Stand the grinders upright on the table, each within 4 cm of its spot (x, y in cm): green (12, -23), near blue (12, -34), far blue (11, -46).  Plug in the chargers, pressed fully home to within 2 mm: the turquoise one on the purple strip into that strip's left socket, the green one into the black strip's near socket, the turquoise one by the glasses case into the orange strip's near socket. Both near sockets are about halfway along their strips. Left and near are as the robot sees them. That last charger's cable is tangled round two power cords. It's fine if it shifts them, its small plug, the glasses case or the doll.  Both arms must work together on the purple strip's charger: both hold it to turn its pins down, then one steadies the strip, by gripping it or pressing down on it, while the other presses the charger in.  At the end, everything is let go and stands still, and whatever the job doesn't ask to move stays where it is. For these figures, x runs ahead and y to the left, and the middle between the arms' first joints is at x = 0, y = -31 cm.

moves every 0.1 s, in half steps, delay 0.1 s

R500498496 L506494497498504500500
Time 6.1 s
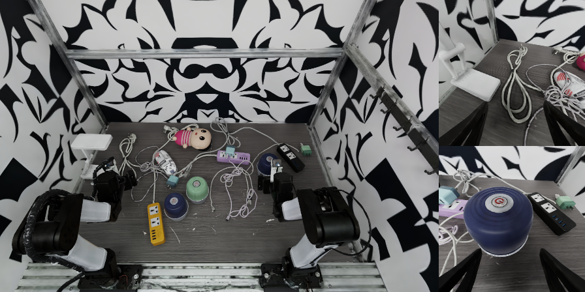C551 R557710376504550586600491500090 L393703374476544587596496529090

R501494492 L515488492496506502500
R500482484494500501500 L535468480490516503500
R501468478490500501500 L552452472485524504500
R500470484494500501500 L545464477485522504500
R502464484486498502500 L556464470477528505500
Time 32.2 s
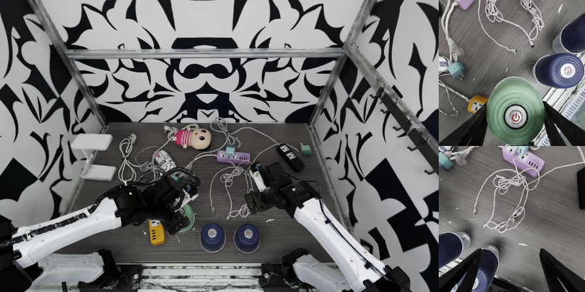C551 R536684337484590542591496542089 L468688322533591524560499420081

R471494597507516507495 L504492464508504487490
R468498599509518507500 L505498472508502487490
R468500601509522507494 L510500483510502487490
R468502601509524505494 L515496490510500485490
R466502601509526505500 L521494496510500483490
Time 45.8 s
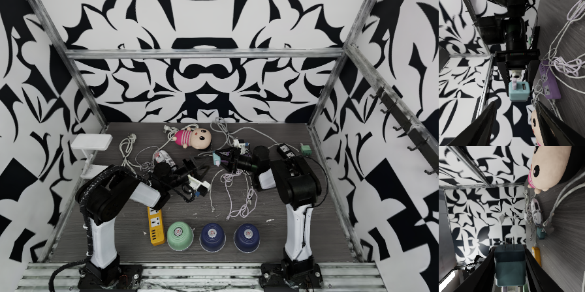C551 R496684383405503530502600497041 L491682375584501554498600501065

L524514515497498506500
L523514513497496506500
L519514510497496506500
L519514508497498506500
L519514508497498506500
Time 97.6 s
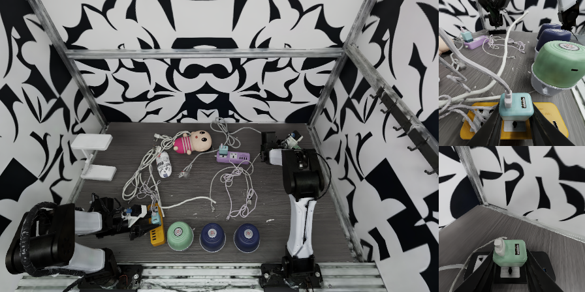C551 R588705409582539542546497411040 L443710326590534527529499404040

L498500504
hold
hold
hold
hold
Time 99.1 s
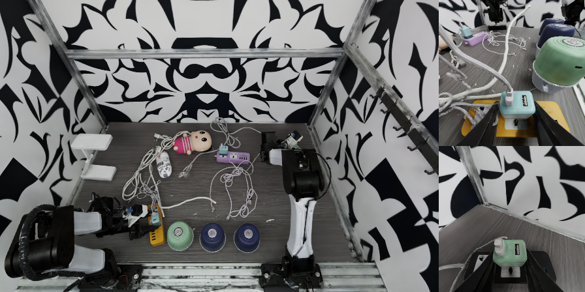C551 R588706409582539542547498412040 L442711326589538527529499404053

R500516498 L479482492500498498500
R500518498 L470476484498492498500
R500520496 L464472478496492500500
R500520498 L459468471496484502500
R498522496 L457464469494480501500
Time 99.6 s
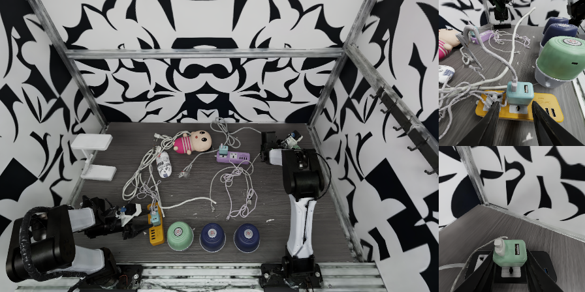C551 R588706409582539543547498412040 L435708327585541533535500407053

R498522496 L460456465492474503500
R500522496 L459450467487470505500
R500520496 L461440473485466506500
R500520496 L462434478481464504500
R500518496 L470434480478464499500
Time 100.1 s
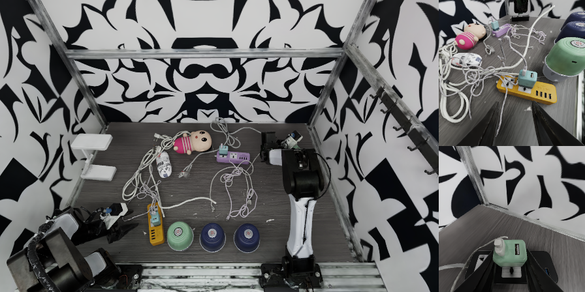C551 R588706409582539542547498412040 L422700325571550550555506417053

R500512496 L476442483476466495500
L484452484477470491500
L493466487481478488500
L495472491483482488500
L497474494487482490500
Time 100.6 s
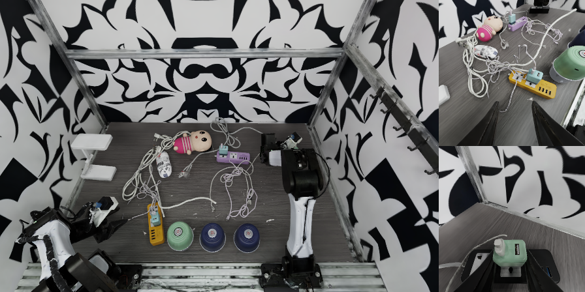C551 R588708409582540542547498412040 L416691323557559558568505427053

L492472497491482493500
L492474499493484493500
L492476499495486493500
L496480500497488492500
L496480500497488494500
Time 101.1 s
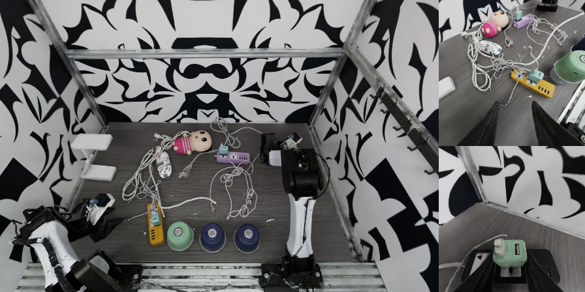C551 R588708409582540542547498412040 L413687323552562559574503433053

L496478502497488494500
L496478504499490494500
L498484502499492494500
L502488502499494492500
L502490502501494492500
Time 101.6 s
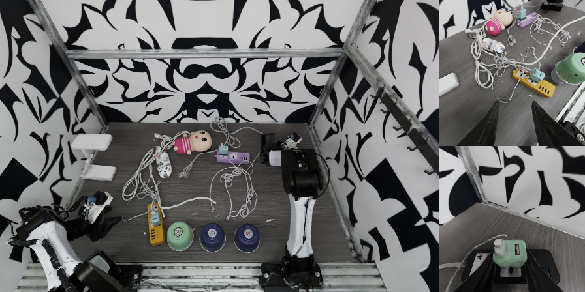C551 R588708409582540542547498412040 L412686323549564559576502435053

L502488502503494492500
L502488502503496492500
L504488504503498494500
L504490504505498494500
L504492504504498496500
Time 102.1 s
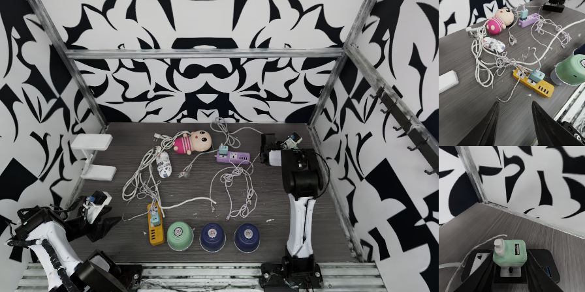C551 R588708409582540542547498412040 L412685322548564560578500437053

L504494504
L504498502
hold
hold
hold
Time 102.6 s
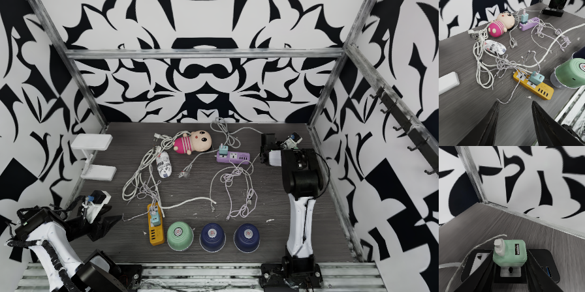C551 R588708409582540542547498412040 L412684323549562561579500438053

hold
R500514498
R500528496498500500490
R497550490490498501490
R496570481479494504490
R493588477471492507490
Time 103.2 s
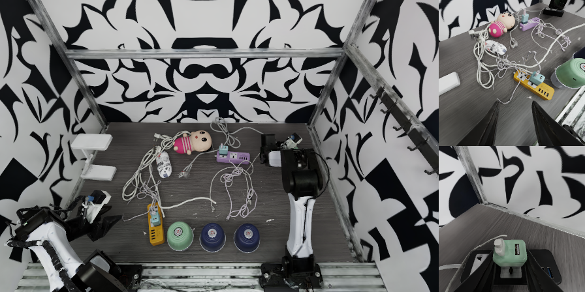C551 R588709409582538542546500411040 L412684323548562562579500438053

R489608471463488510490
R487604472463488510490
R489602471463488510490
R489594473465488510490
R489594473465488510490
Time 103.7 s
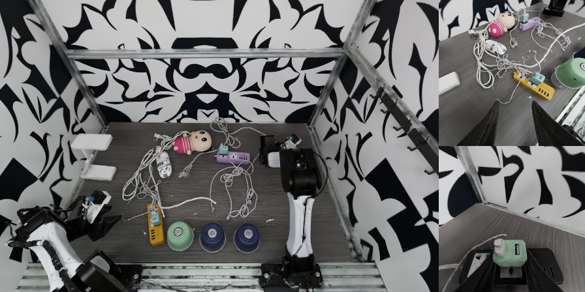C551 R588710409583537542546499411040 L412684323548562562579500438053

R492562481475492507490
R495530489485496506490
R497514494489496505490
R498498498496498504490
R498500498494498503490
R498500500494496503490
R498500500494498503490
R498500500494498503490
R498502500494498503523
R498500500496496504523
R498500500496498504517
R499490506
R501484506506500501500
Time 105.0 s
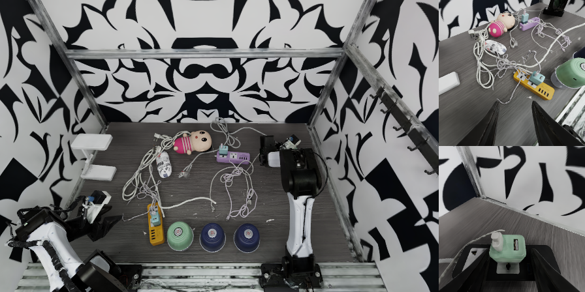C551 R588712407581541541547494412062 L412684323548562562579500438053

R501482508510500499500
R499476508510502499500
R495474506508502499500
R486462498506502499500
R477450493506500499500
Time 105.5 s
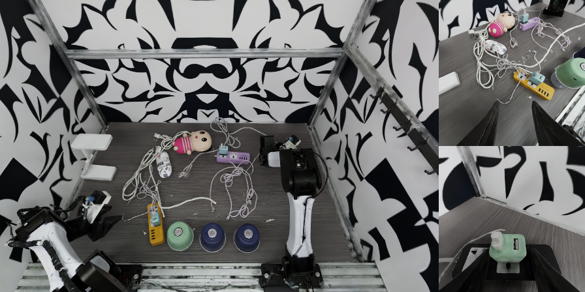C551 R587712407581542541547495412062 L412684323548562562579500438053

R469432486506500499500
R458424481506500499500
R453424468502496500500
R456426459496492502500
R462426445491484507500
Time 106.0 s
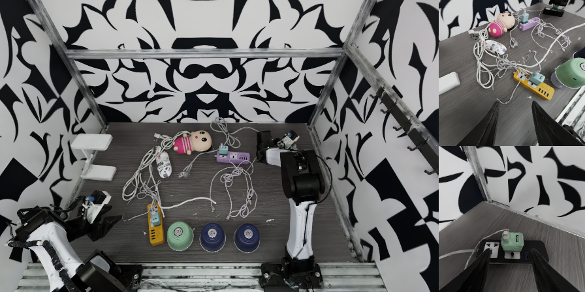C551 R581701406579542544549498413062 L412684323548562562579500438053

R465432438485474510500
R465446440482470514500
R464458448481468512500
R468478462481472510500
R471496471481476506500
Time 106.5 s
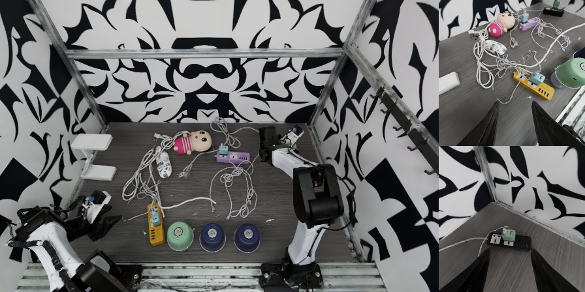C551 R576685396569549553560502420062 L412684323548562562579500438053

R478510481484482502500
R483516486486488498500
R487512490490492499500
R489508491492494497500
R491506493494494497500
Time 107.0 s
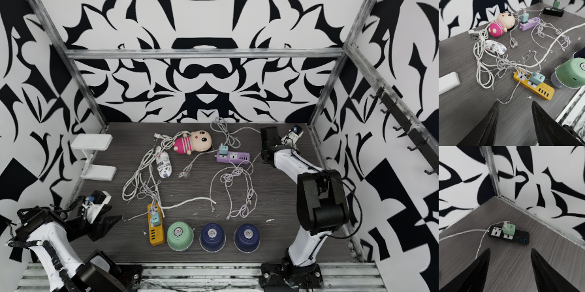C551 R574685394564554554565499424062 L412684323548562562579500438053

R491504495496494498500
R493502495496496498500
R496498498
R498496500
hold
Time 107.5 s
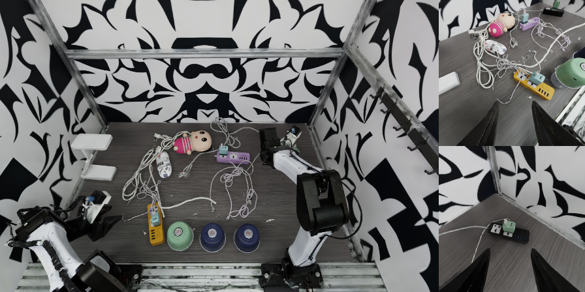C551 R573686393564555554567496426062 L412684323548562562579500438053

hold
hold
hold
hold
hold
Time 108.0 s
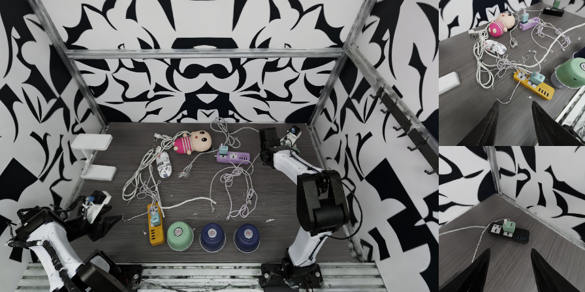C551 R573686393564555555567496426062 L412684323548562562579500438053

hold
hold
hold
hold
hold
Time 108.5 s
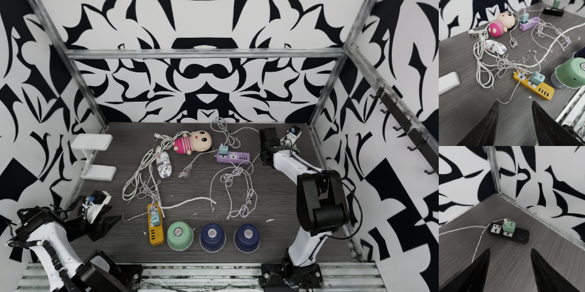C551 R573686393564555554567496426062 L412684323548562562579500438053

hold
hold
hold
hold
hold
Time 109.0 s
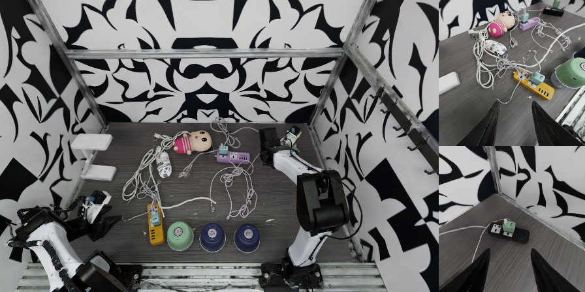C551 R573686393564555554567496426062 L412684323548562562579500438053

done
